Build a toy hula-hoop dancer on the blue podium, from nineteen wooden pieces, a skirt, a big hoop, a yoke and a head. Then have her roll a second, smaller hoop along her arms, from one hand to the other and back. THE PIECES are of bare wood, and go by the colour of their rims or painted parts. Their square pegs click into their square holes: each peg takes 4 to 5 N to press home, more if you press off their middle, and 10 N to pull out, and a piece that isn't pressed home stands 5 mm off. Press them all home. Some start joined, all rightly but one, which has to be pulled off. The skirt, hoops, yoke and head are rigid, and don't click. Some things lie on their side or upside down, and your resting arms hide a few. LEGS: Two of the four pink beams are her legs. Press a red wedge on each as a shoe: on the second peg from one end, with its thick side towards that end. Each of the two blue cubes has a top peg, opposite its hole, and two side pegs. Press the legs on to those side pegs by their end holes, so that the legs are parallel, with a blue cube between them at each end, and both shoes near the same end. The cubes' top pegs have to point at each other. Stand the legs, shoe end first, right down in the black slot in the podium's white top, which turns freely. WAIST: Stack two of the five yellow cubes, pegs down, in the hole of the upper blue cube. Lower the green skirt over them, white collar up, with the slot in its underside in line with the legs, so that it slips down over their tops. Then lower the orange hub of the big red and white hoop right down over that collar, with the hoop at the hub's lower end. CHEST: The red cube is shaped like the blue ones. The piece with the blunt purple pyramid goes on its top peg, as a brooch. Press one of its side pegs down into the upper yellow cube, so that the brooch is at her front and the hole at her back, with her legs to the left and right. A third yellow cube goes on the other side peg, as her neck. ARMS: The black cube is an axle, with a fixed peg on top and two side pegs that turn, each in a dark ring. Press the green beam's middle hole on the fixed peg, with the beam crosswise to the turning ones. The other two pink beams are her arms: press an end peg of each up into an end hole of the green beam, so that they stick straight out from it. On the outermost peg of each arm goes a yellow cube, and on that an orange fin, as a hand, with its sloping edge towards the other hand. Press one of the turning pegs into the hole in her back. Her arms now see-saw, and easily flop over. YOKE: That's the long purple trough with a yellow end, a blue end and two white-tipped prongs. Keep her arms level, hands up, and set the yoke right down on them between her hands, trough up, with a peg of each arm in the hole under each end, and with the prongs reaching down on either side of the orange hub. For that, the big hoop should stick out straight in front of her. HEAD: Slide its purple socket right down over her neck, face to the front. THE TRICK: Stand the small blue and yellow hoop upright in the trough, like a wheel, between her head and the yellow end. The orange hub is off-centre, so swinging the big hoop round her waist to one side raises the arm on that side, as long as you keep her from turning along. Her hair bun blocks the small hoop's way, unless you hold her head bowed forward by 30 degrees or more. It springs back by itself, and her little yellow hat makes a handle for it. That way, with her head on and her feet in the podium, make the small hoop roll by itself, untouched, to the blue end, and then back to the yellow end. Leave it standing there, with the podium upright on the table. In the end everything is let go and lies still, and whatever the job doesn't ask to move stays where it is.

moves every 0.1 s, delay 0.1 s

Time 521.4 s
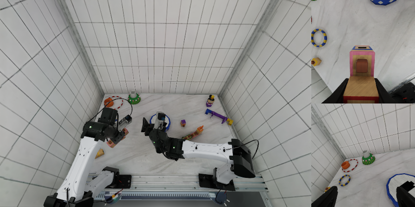C550 R491651350474515596591537519082 L447667332512591539574518435031

R510503521501510501500 L531497509492486472490
R511503520501510500500 L531496508492486472490
R511504520501510500500 L531495508491486473490
R511505520501509500500 L531495508490487473490
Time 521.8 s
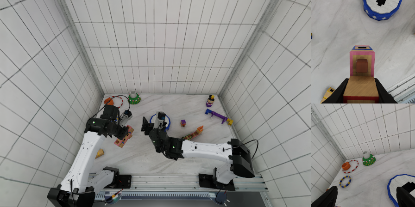C550 R491651350475514596591538518082 L453667336526590536585497447031

R511505520501509500500 L530495509489487473490
R511505520501510500500 L530494510488487473490
R511506520501509499500 L530494515489486474490
R511506520501509499500 L530494519489485474490
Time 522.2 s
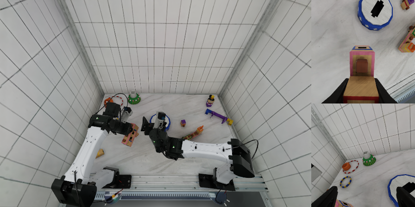C550 R490651350475514596591538518082 L460668340538587532589475462031

R511506520501510499500 L529495528489484475490
R511506520501510499500 L530497534490484476490
R511507520500510499500 L529499539490483477490
R511507520500509499500 L528498541491483478490
